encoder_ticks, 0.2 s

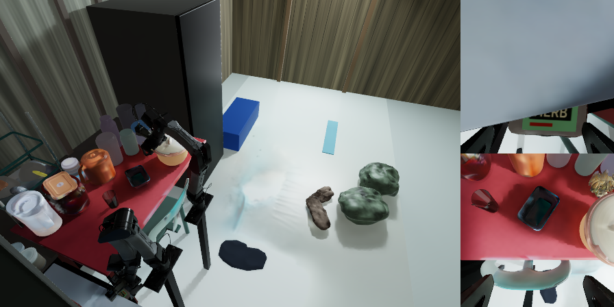R joints -13 76 99 -83 -6 -11, 275 -222 325, 51 -1 -86, 0 -100 1, 92. L joints 30 103 4 31 -16 -50, 143 313 -87, 18 41 -89, 98 -15 13, 92. Camera -483 551 1176, 28 -69 -66, -93 -37 0
1905,2909,3174,1105,1981,1926,92,2385,3221,2099,2395,1872,1476,92

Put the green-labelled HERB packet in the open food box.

1905,2909,3174,1105,1981,1926,92,2372,3256,2126,2410,1869,1467,92
